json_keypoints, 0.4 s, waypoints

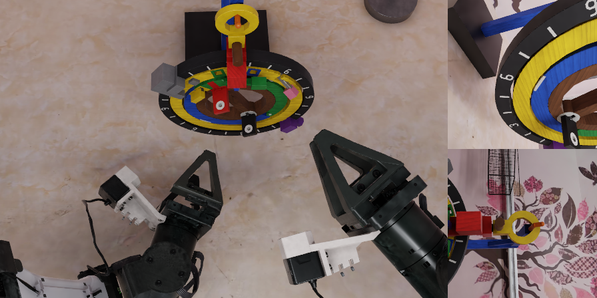R 204 -106 343, 74 65 15, -17 -4 98, 29. L 253 33 134, 95 -28 -12, 3 -31 95, 81. Camera -6 -1 845, 39 0 -92, 0 -100 0
{"right": {"points": [115.1, -183.6, 324.3, 208.7, -104.8, 318.5, 200.2, -106.6, 367.1]}, "left": {"points": [139.0, 66.0, 148.7, 255.0, 17.3, 181.8, 251.9, 48.7, 86.3]}}

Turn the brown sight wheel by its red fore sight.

{"right": {"points": [112.3, -186.0, 333.6, 203.1, -108.2, 306.9, 203.0, -106.9, 356.5]}, "left": {"points": [141.8, 54.6, 157.2, 258.5, 18.6, 164.0, 257.8, 39.7, 121.4]}}
